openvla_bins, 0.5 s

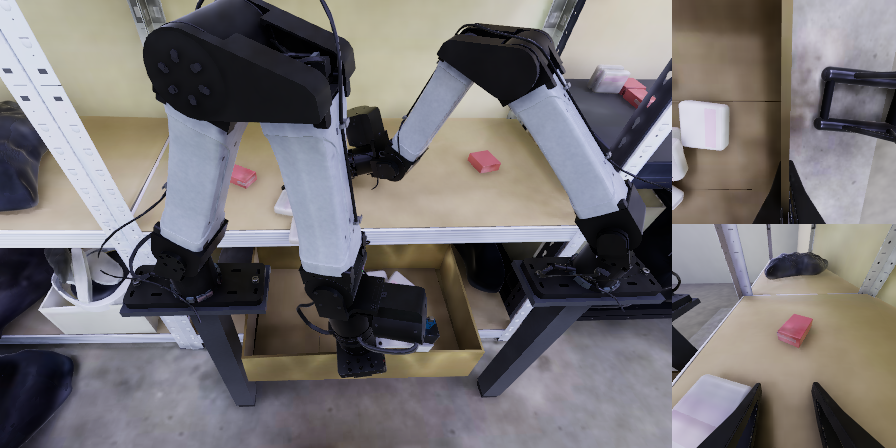R -99 -93 741, -96 23 18, -4 -71 70, 53. L 51 226 581, 21 68 70, 4 71 -70, 5. Camera 961, 2 -70 -72

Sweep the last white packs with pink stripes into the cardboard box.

133 169 90 128 124 123 142 128 128 128 128 128 128 0
